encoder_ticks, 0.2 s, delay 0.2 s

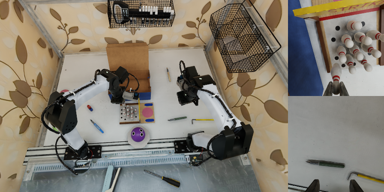R joints 10 70 61 -71 -1 -5, 221 -266 144, 17 5 -98, 25 -97 0, 40. L joints -37 101 80 -63 8 63, 259 76 97, -2 -16 -99, -98 18 -1, 11. Camera -141 -33 889, 48 -2 -88, -6 -100 -1
2159,2841,2742,1241,2041,1996,40,1623,3202,2954,1332,2142,2760,11

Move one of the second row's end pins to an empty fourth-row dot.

2159,2841,2742,1241,2041,1996,40,1623,3205,2964,1322,2144,2760,0
